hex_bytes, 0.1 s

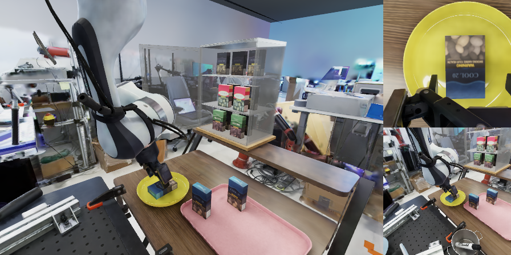R -112 374 534, 22 95 21, 69 0 -72, 86. Camera 427, 0 32 95, 100 0 0

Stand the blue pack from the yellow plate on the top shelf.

7FD80082E800800800016
